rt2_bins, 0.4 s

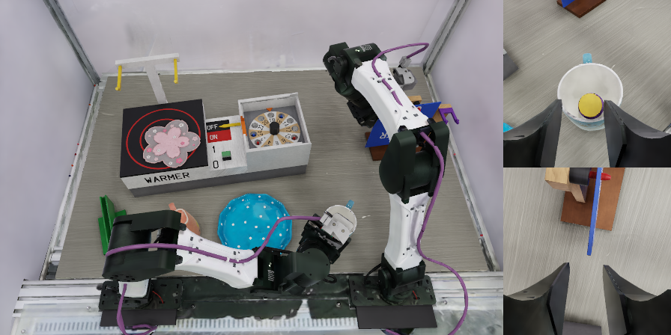R 405 -287 175, 19 -64 -74, -97 -26 -3, 31. L 116 -157 145, 77 -61 -18, -63 -77 -9, 41. Camera -193 7 938, 51 2 -86, -1 -100 -3

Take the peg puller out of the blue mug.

0 128 128 128 128 128 128 162 128 128 128 128 128 128 134
